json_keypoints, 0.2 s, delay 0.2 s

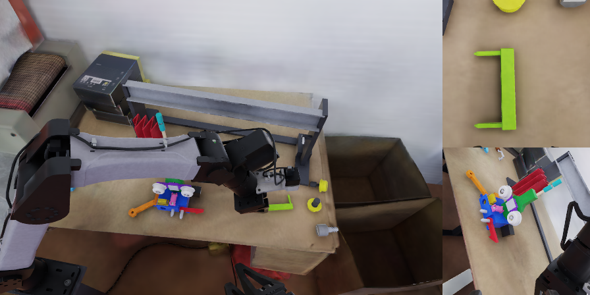R 40 -50 163, 67 69 -26, 58 -26 77, 43. L 241 -90 66, 9 -49 -86, -98 -20 1, 45. Camera -49 -39 673, 57 10 -81, 17 -99 0
{"right": {"points": [-40.1, -133.2, 194.0, 22.1, -41.4, 138.3, 58.4, -58.2, 187.0]}, "left": {"points": [230.2, -30.4, 169.6, 209.5, -96.1, 66.2, 273.0, -83.4, 65.6]}}

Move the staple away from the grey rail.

{"right": {"points": [-45.1, -133.2, 201.3, 13.8, -39.0, 145.8, 51.5, -55.5, 194.2]}, "left": {"points": [240.0, -51.6, 158.3, 222.7, -117.5, 54.3, 285.8, -102.7, 54.6]}}
